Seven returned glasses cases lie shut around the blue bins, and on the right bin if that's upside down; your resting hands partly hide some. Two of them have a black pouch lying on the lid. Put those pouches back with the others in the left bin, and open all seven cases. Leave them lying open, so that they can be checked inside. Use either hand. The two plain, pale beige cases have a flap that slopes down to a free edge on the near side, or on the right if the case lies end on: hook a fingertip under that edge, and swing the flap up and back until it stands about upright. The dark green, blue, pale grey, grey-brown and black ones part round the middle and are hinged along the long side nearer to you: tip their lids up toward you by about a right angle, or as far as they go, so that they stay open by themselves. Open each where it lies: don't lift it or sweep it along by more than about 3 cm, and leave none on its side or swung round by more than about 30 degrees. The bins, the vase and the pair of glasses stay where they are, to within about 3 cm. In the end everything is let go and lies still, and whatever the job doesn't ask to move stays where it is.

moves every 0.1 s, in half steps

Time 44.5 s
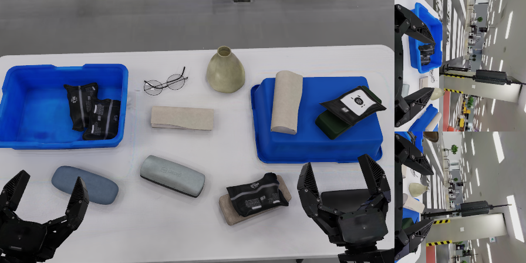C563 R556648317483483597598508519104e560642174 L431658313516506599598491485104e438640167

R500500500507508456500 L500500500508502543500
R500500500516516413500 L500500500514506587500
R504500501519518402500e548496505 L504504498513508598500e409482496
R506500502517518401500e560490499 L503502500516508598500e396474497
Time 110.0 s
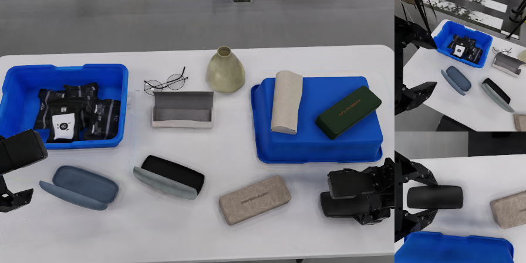C563 R590711308499600508495492600062e622603239 L413661311499590543540539417083e372606221

R500488500532500501504
R503490485533500502500
R499490484532500503500
R502492484532500501500
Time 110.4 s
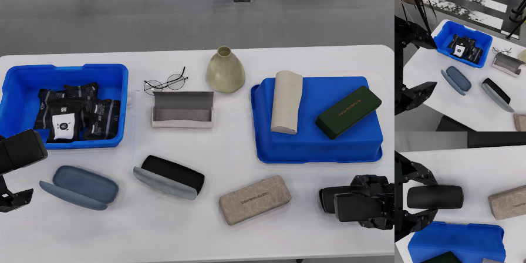C563 R590707310498593538495462592062e627596230 L413661311499590543540539417083e372606221

R502496484532500501500
R500498480530500502500
R504498481532500501500
R502500480533500502500
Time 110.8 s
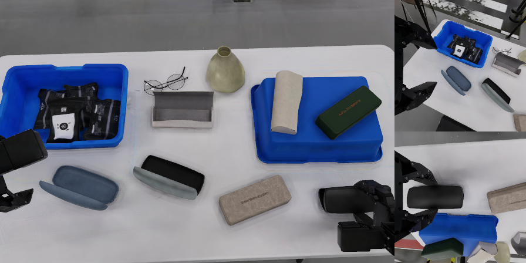C563 R589705309496579561496438579062e628593226 L413661311499590543540539417083e372606221

R504502478532500501500
R504502478532500501500
R502502480532500501500
R502504480530500502500
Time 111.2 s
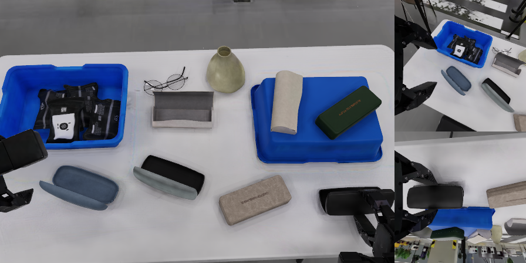C563 R590703308496562578496422562062e628595224 L413661311499590543540539417083e372606221

R503504482532500503500
R506506482533500502500
R504508481532500501500
R504508481532500501500
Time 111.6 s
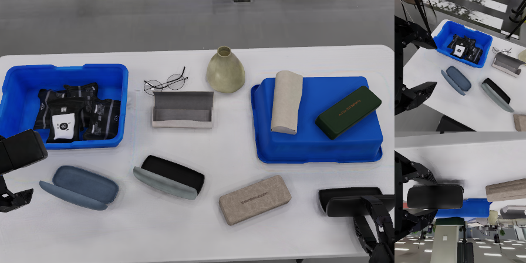C563 R589702306494539592498408539062e626603223 L413661311499590543540539417083e372606221

R506506482532500501500
R506510485517502500500e487536483
R506510492e495514486
R504502498
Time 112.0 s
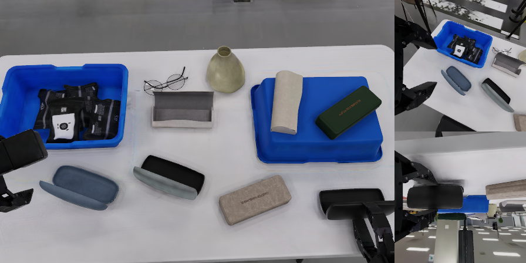C563 R590703303495526597499403526062e623610221 L413661311499590543540539417083e372606221

hold
R502502497
R502502497
hold
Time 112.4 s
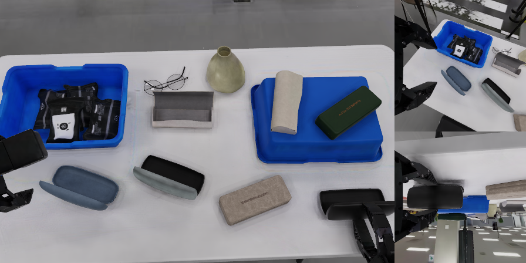C563 R590703303495526596499403526062e623610220 L413661311499590543540539417083e372606221

hold
hold
R502500501500500500514
R502500501500500500509
R500500500500500500507
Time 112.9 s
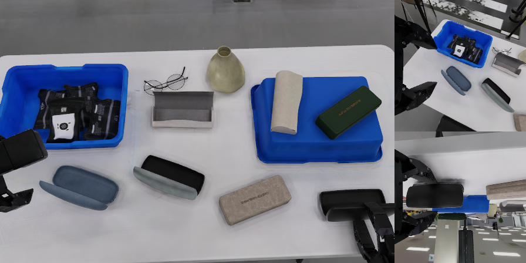C563 R590703303495526597499403526070e623610220 L413661311499590543540539417083e372606221

hold
hold
hold
hold
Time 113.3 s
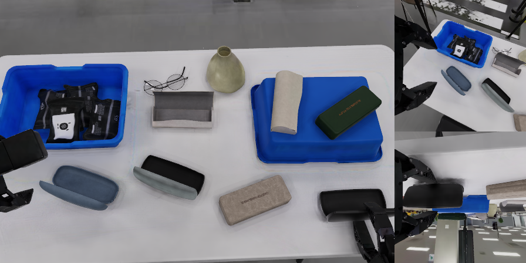C563 R590703303495526597499403525071e624609220 L413661311499590543540539417083e372606221

R502496484
R502490470
R502476452
R499466443
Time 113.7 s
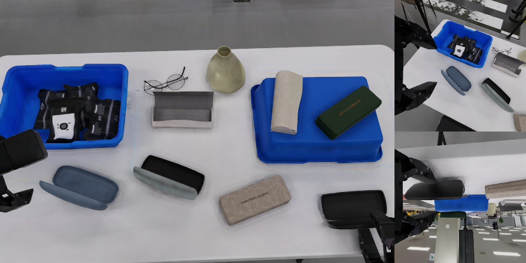C563 R591699296495526597499403526071e625605219 L413661311499590543540539417083e372606221

R489452465485496497500
R479442492470492493500
R458434517469492495500
R441444524471492496500
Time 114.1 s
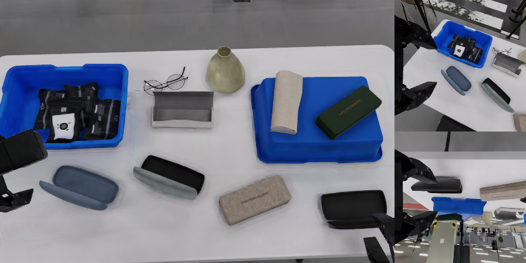C563 R586691293493548588493412547071e629590220 L413661311499590543540539417083e372606221

R429454530472492497500
R429466530472492494500
R425472532472492494500
R425480532471494496500
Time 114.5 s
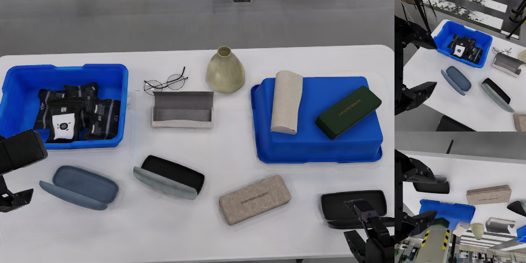C563 R573688297492569572485428568071e629589222 L413661311499590543540539417083e372606221

R424484534472494497506
R424488534474492496506
R428494532472494494507
R431498534472494494500
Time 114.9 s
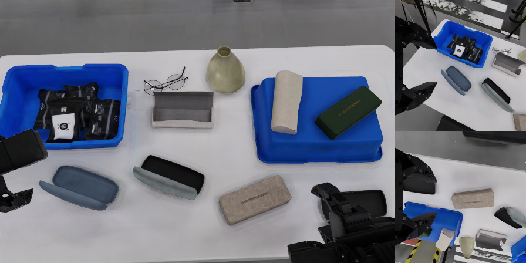C563 R558688300493585552478448583077e624603228 L413661311499590543540539417083e372606221

R431502534471494496500
R433504535472494494500e446576565
R433506538472492494500e440568570
R435512535472494494500
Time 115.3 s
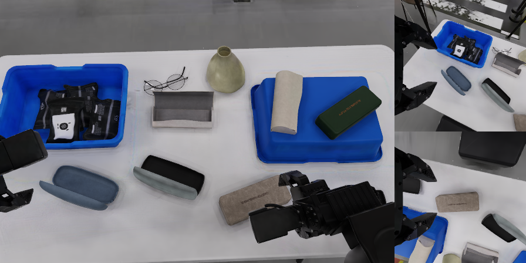C563 R544691304495596528472471592079e614618241 L413661311499590543540539417083e372606221

R465502531488498496500
R468504524488496496500
R464512516481496496500
R458508524484496498500
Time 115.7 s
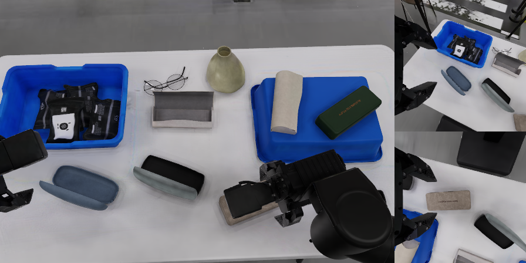C563 R536694307496599515469485594079e605623251 L413661311499590543540539417083e372606221

R480506518491498499500
R485506514492498497500
R483510510491498496500
R482510514494498498500
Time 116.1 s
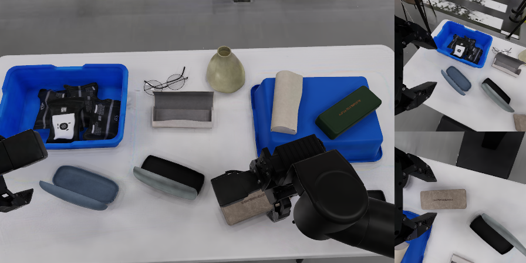C563 R532696308498600508467492594079e599624257 L413661311499590543540539417083e372606221

R487508511494498498500
R489506509494500498500
R487506511494500498500
R489506509494498498500e486490522
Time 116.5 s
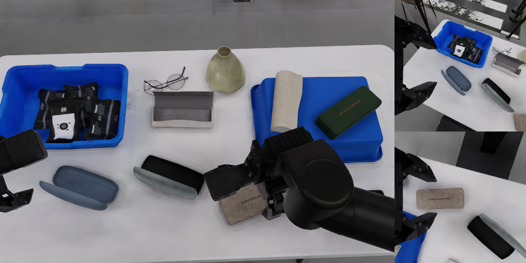C563 R530698309500600501466499594079e596625260 L413661311499590543540539417083e372606221

R489506509496498499500e489486522
R495500511
R499498509
R500498507
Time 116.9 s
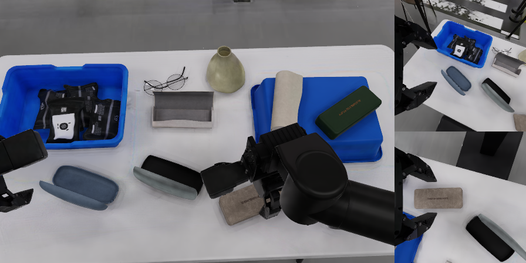C563 R529699309500600500466500594079e595623262 L413661311499590543540539417083e372606221

R498498506
R498496506
R498496506
R499498504
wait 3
R505528504
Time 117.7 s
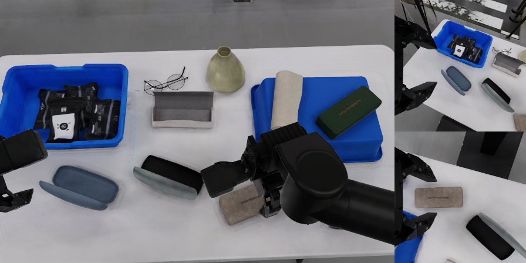C563 R529699311500600501465499594079e594623262 L413661311499590543540539417083e372606221

R510558507500496500500
R512554497
R506538495
R501534496
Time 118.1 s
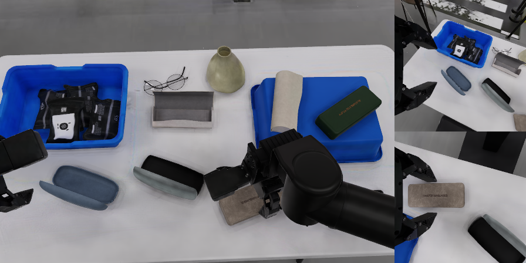C563 R531708312500600501464499593079e594626261 L413661311499590543540539417083e372606221

R500524493497500500494
R503510492497500500494
R500502497500500500488
R501502496498500499488
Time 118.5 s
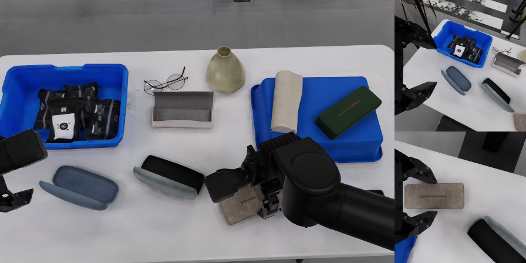C563 R531710312500600501464499593072e593626260 L413661311499590543540539417083e372606221

R501502496498500499488
R500502497500500500488
R501502498500500500488
R501502498500500500494
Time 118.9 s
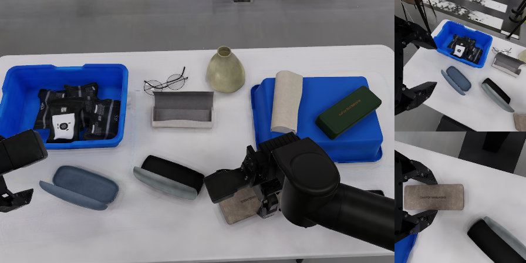C563 R531710311500600500464500593066e594626260 L413661311499590543540539417083e372606221

R501502498500500500494
R501496498515500506494
R501490498529500511504
R501488491532500513500
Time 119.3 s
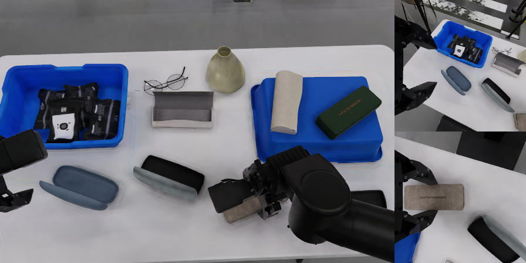C563 R531709312494599515464484592066e598627255 L413661311499590543540539417083e372606221

R501486491532500513500
R501486488532500513500
R500488490532500513500
R502492487532500513500
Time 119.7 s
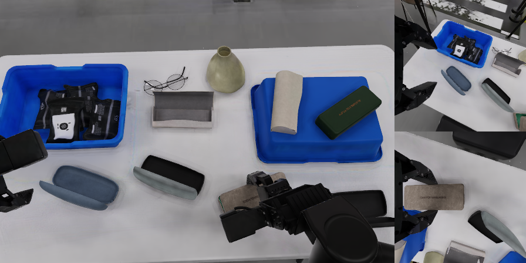C563 R531706311485590540467457584066e606627243 L413661311499590543540539417083e372606221

R502492487532500513500
R503494485532500513500
R503494485532500513500
R506496485531500512500
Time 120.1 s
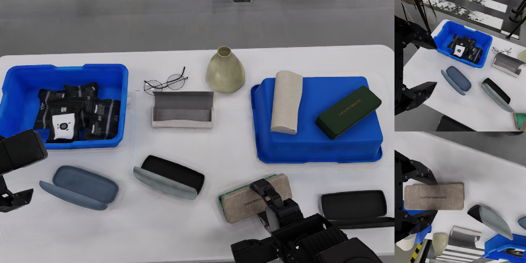C563 R531704310476575562473434570066e611626232 L413661311499590543540539417083e372606221

R505496486531500512500
R505498486531500512500
R508500486531500512500
R508502486533500512500e498510452
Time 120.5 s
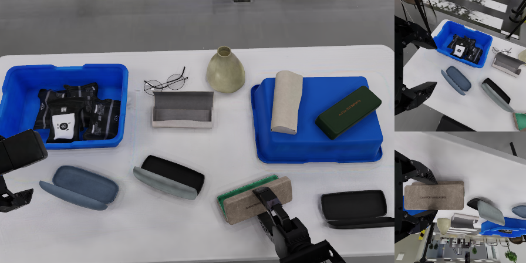C563 R531701308469554579481416550066e613626223 L413661311499590543540539417083e372606221

R509504487533502512500e491516454
R509508484531502512500
R508506486531500512500
R506506492516500505500
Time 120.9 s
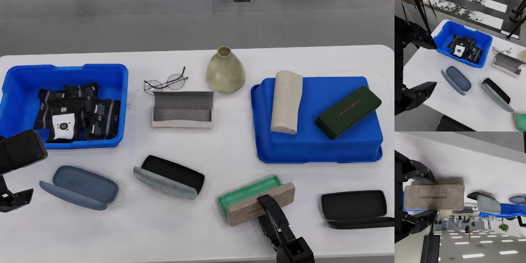C563 R532701306465531588489405530066e611629217 L413661311499590543540539417083e372606221

R504508498
hold
hold
hold
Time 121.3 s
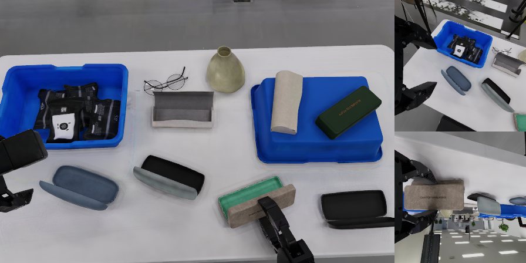C563 R533702305466531589489405529066e610630216 L413661311499590543540539417083e372606221

R500500503500500500514
R500498503500500500510
R500498503500500500508
hold
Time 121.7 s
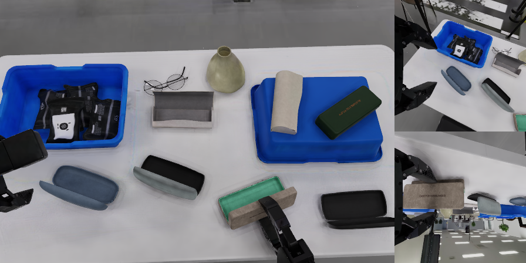C563 R533702306466531589489405529076e610630216 L413661311499590543540539417083e372606221

hold
hold
hold
R505494486
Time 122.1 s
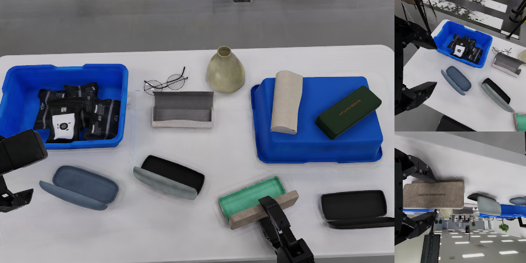C563 R533701305466531589489405529076e611629216 L413661311499590543540539417083e372606221

R512488474
R517478453
R521468441
R513440468496494492500
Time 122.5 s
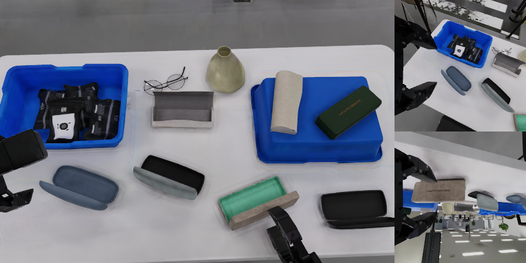C563 R536695298465532588487405529076e616623214 L413661311499590543540539417083e372606221

R508416503493486483500
R510408547497484480500
R516420566497484480500
R516440573498486482500
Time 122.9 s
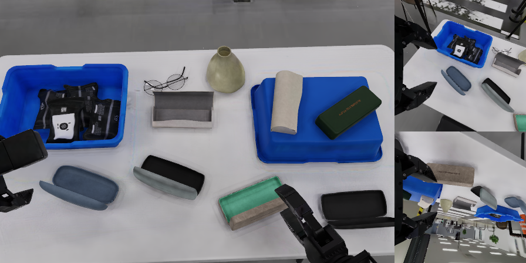C563 R539680306461542582470410531076e624608220 L413661311499590543540539417083e372606221

R516458571499488484500
R518470565498490486500
R524476569499490484500
R523482571499488484500
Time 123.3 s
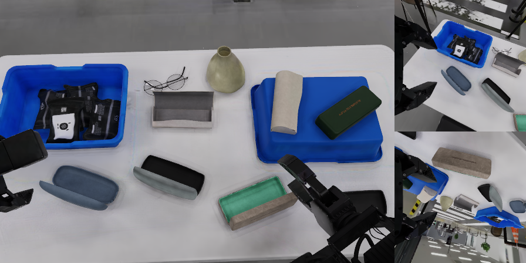C563 R541675317459548578459414531076e626602225 L413661311499590543540539417083e372606221

R524484572501490486500
R526486573501492486500
R523492574499490484500
R523492574499490484500
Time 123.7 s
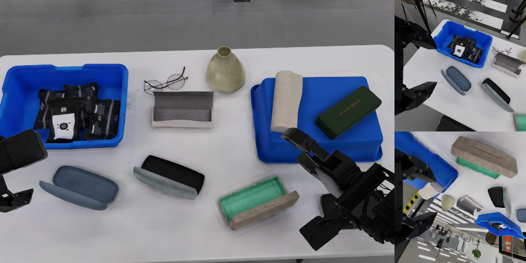C563 R546673333458554573446421528076e625601230 L413661311499590543540539417083e372606221

R525494575499492484500
R525496575498490486500
R523498574498490486500e479532532
R526498576499492484505e476534537
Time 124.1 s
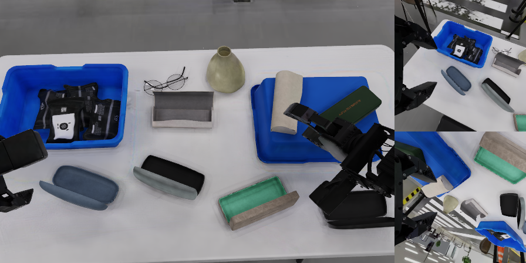C563 R549673346458561568435428525076e622605237 L413661311499590543540539417083e372606221

R525502575498492486505
R526502573498492486500
R526504573498492486500
R523508571496492485500
